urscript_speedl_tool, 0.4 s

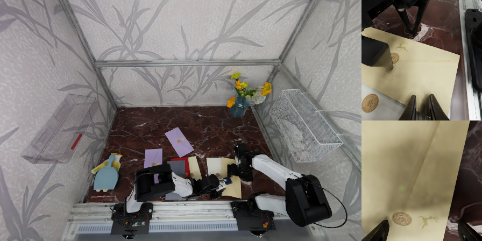R 315 867 286, -5 100 -2, 98 4 -20, 88. L 229 863 227, 79 58 18, 22 0 -98, 18. Camera 886, 0 78 63, 100 0 0

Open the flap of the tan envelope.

speedl(in_tool([-0.020, 0.009, 0.014, -0.02, -0.08, 0.00]), a=5) # right
rq_move(34) # right
speedl(in_tool([0.001, 0.001, 0.000, 0.00, 0.01, 0.00]), a=5) # left
rq_move(207) # left
